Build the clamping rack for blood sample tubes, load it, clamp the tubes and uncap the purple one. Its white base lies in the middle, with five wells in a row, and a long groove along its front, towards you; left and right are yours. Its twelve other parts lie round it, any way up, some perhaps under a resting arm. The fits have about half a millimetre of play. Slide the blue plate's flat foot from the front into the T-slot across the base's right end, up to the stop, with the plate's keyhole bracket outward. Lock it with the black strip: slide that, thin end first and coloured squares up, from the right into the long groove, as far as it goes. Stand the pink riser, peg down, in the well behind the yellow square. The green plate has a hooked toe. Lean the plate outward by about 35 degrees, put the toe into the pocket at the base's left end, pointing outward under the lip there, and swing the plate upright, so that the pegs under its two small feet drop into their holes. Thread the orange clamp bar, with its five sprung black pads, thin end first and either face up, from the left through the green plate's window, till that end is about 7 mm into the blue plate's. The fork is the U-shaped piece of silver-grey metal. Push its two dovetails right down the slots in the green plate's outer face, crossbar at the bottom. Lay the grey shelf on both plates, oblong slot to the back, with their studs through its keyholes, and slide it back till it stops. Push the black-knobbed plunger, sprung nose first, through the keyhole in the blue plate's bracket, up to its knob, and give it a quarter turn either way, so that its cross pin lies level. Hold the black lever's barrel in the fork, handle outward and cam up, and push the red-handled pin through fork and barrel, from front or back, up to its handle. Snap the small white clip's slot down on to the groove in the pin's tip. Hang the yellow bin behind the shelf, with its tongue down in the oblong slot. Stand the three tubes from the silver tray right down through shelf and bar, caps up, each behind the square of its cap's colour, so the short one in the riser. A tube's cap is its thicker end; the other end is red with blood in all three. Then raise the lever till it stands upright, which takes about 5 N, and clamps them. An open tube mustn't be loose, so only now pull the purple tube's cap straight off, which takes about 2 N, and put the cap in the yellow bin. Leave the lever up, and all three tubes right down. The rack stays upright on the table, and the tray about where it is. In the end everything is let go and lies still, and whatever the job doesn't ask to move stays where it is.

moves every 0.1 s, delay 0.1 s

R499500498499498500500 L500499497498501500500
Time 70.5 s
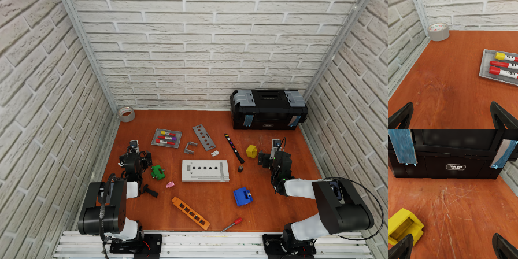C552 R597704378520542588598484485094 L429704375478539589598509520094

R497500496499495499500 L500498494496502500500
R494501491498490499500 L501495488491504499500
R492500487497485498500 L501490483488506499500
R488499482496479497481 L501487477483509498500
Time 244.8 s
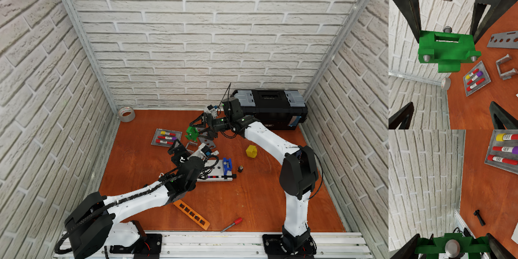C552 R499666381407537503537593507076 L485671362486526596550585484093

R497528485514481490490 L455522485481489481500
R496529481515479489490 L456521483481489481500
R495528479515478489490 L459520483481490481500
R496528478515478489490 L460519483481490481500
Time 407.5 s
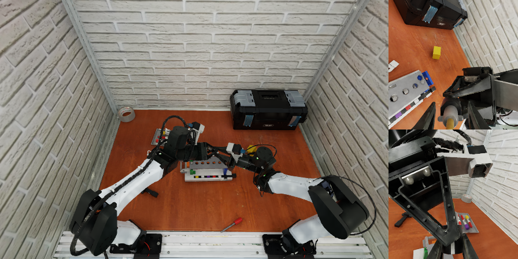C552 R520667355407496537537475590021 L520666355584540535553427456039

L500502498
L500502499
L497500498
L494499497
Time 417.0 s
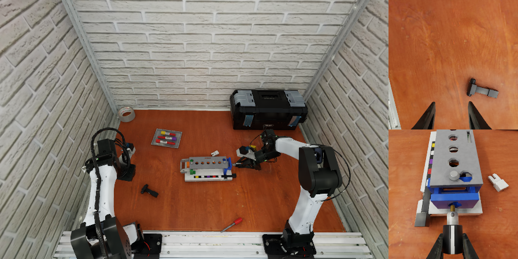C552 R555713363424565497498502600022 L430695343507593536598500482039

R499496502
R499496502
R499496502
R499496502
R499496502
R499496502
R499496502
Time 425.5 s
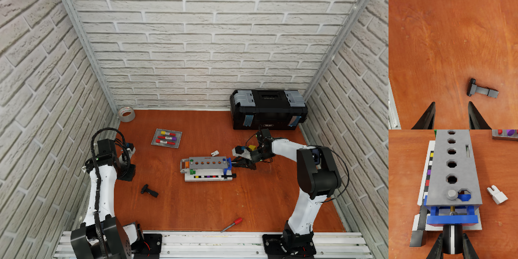C552 R549712364422563499498499600022 L430695343507593536598500482039

R499499503514500497490
R499499505516500496490
R499498505517500495490
R500498505517501497490
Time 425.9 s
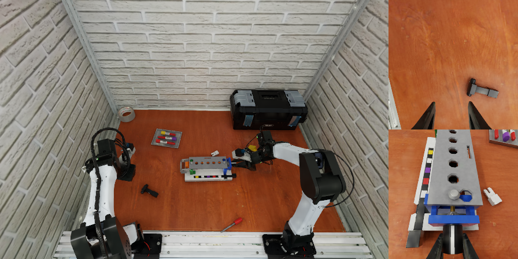C552 R548711364423564507498487599022 L430695343507593536598500482039

R500499505516501498490
R500499505516501499490
R500499505516501499490
R500499505516501499490
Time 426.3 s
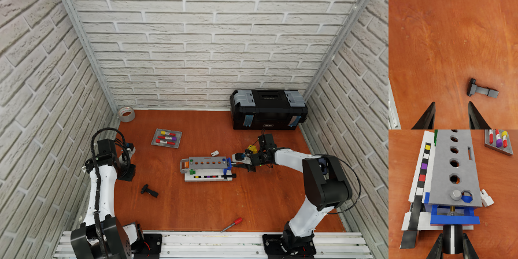C552 R548711364424563517498471596022 L430695343507593536598500482039

R500499505516501499490
R500499505516501499490
R500499505517501499490
R500498505517501499490
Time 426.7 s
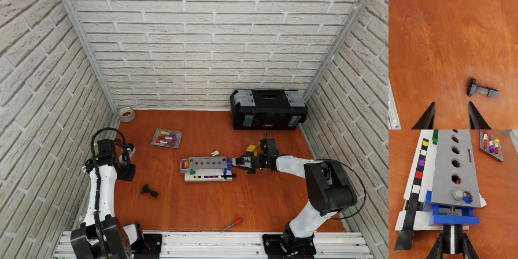C552 R548711364424559526498457590022 L430695343507593536598500482039

R500498505517500499490
R500498506517500499490
R500498506517500499490
R500498506518501499490
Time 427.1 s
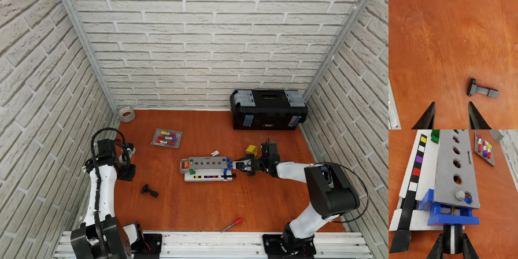C552 R548711364423554534499445584022 L430695343507593536598500482039

R500498506519501498490
R501498506519501498490
R500498506519501498490
R500498506517501498490
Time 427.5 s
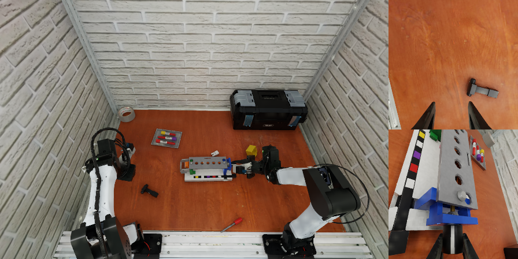C552 R548711364423548542499433574022 L430695343507593536598500482039

R501498506514501499490
R501498506510500499490
R501498507508500499490
R501498507506500499490
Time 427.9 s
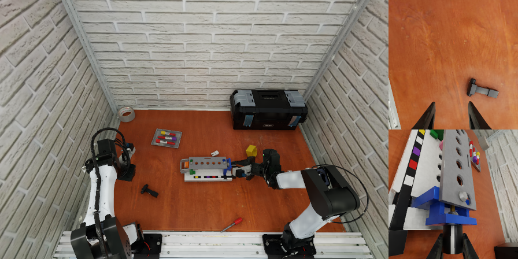C552 R548711363424545547499427568022 L430695343507593536598500482039

R501498507506501499490
R501498507505501499490
R501498507505501499490
R501498507505501500490
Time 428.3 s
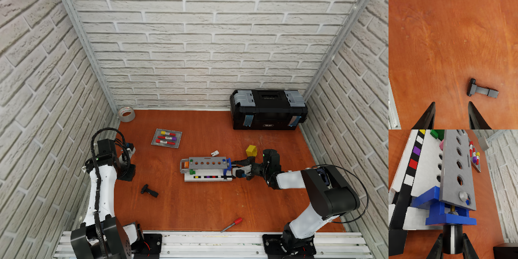C552 R548711363424545547498426567022 L430695343507593536598500482039

R501498507505501500490
R501498507505501499490
R501498507505501499490
R501498507505501499490
R501498507505501499490
R501499507505501499490
R501499507504501499490
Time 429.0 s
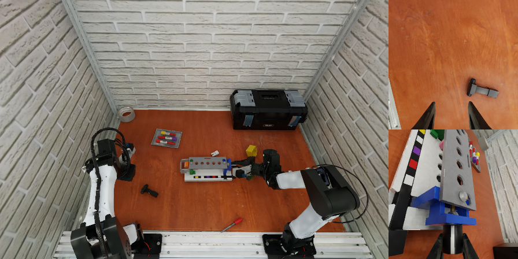C552 R548711363424544547498426567022 L430695343507593536598500482039

R501498507504501500490
R501499507504501500490
R501499507504501500490
R500499503502501500490
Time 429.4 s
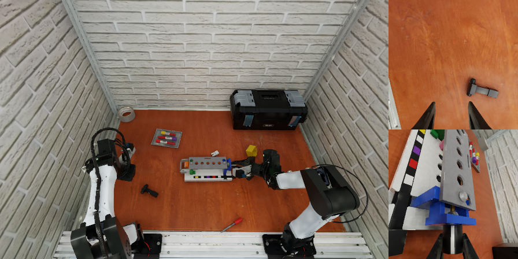C552 R548711363424544547498425566022 L430695343507593536598500482039

R500500499500500500490
R500500499500500500540
R500500499500500500540
R501500500500501500535
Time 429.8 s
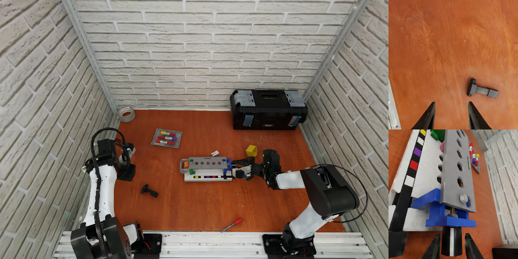C552 R547711362422543546498425566044 L430695343507593536598500482039

R507501505500504498505
R509501506500505498500
R509501507500505498500
R508501507500505498500
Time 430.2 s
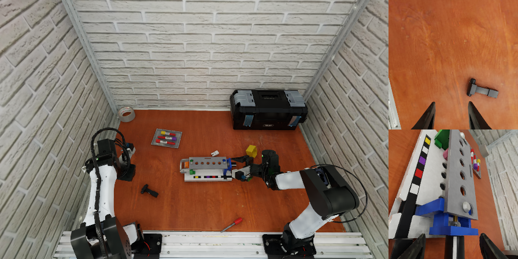C552 R546710361421542544497425566064 L430695343507593536598500482039

R509502507500505498500
R510502506500505498500
R511502506500505498500
R513502506500505498500
R515502506501505498500
R517502505501505497500
R518502505501505497500
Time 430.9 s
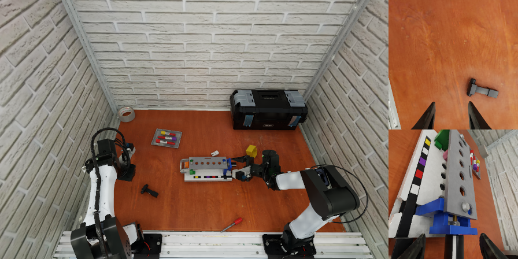C552 R546710361420542544497425566064 L430695343507593536598500482039

R518502505501505497500
R518502505501505497500
R518504504498505497500
R517504504495505497500
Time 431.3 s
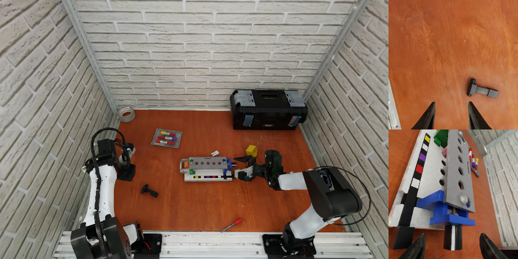C552 R549710361421542545497425566064 L430695343507593536598500482039

R514504504489504497500
R512503505485504497500
R510501507481504497500
R510502505478504496500
